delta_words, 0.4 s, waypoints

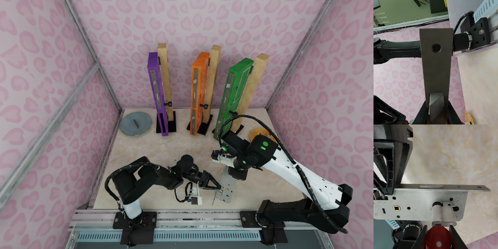R 203 654 269, -4 99 15, 40 -12 91, 26. L 141 728 221, 91 7 -42, -1 99 15, 20. Camera 883, 0 78 63, 100 0 0

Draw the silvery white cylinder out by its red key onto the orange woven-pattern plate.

R down 1 away 2 ccw 1 tipright 3 close 26 L left 7 up 8 near 4 tipaway 3 ccw 1 tipright 3 close 20
